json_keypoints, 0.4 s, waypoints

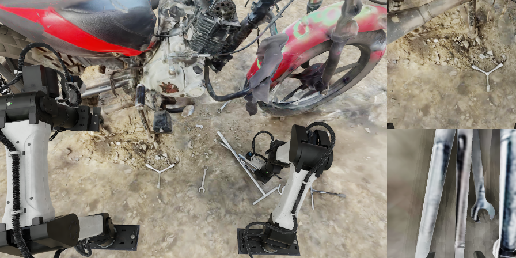R 296 -332 34, 7 10 -99, 71 -70 -2, 29. L 282 321 490, 48 -2 -88, -1 -100 2, 94. Camera -84 -5 1048, 53 0 -85, 3 -100 2
{"right": {"points": [288.2, -344.0, 153.2, 278.9, -314.7, 34.6, 313.9, -349.1, 33.5]}, "left": {"points": [225.1, 323.4, 595.7, 281.6, 263.6, 491.3, 283.1, 377.6, 489.1]}}

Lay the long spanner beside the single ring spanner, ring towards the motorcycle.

{"right": {"points": [289.6, -344.9, 131.5, 282.0, -315.8, 12.7, 317.7, -350.7, 12.3]}, "left": {"points": [225.0, 323.3, 595.8, 281.4, 263.5, 491.5, 283.0, 377.5, 489.3]}}
